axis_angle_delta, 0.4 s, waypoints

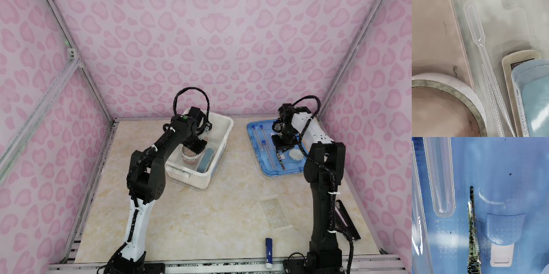R 476 -295 52, 2 0 -100, 13 -99 0, 24. L 470 90 84, 20 -17 -96, -64 -77 0, 22. Camera -112 52 885, 63 0 -77, -2 -100 -2

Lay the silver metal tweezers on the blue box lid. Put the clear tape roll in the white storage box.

right position: 1.1 -0.9 10.0; rotation: 0.18 -0.90 0.40 11.4; gripper: 2.5
left position: -3.9 1.8 9.3; rotation: -0.41 -0.91 0.08 0.7; gripper: 2.2
